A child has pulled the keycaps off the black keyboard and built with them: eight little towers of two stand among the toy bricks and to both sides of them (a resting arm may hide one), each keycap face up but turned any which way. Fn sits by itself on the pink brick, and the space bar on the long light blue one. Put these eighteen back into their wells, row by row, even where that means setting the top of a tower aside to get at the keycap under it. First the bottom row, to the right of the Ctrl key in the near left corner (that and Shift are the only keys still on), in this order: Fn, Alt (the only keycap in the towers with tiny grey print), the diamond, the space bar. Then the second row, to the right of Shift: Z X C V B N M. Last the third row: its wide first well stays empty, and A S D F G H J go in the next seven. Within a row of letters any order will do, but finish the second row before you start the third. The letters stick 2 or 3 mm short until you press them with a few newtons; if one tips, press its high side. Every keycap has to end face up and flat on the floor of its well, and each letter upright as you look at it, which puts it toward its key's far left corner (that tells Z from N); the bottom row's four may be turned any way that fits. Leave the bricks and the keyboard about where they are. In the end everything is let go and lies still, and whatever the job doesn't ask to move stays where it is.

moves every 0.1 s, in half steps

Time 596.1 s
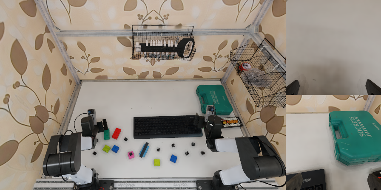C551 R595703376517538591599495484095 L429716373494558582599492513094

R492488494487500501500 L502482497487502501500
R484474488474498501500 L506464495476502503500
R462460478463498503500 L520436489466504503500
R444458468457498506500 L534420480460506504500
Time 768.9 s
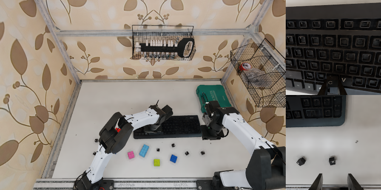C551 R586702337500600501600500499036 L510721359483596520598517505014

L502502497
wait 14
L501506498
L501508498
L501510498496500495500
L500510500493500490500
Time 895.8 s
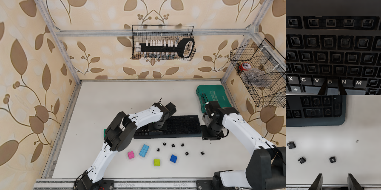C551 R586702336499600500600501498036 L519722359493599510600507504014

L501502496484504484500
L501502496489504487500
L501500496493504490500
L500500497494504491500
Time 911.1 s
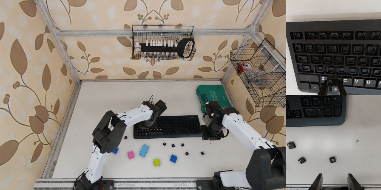C551 R586702336499600500600501498036 L504717362486597519599514502014

L485516507503496507490
L488516504501496506490
L492512501
L496504502
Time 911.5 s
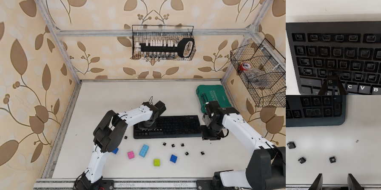C551 R586702336499600500600501498036 L502719363483597519599516503014

hold
hold
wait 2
L500504503501500498505
L499508504
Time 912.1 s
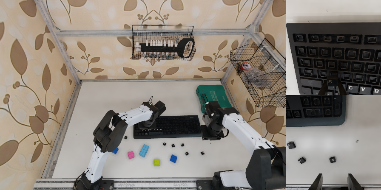C551 R586702336499600500600501498036 L502719363483597520599516504014

L499510504
L499508502
L500506500
L500504497
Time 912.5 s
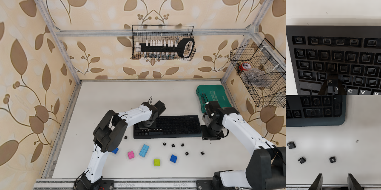C551 R586702336499600500600501498036 L502720364484597521599516505014

L500504497
L500504497
L500504497
L500504497
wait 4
L500502500
hold
L502504497
L506502495
L506502495
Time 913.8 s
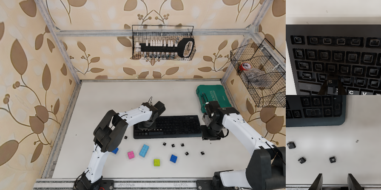C551 R586702336499600500600501498036 L502721364483597520599516505014

L505502493
L503502495
L503502495
L503502495
L503502495
L503500495
L503502495
L503502495
L503502495
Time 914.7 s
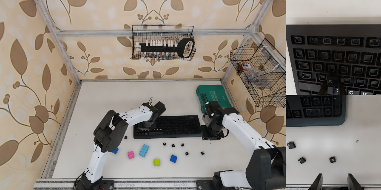C551 R586702336499600500600501498036 L502721363483596521599516505014

L503500495
L503500495
L502500497
hold
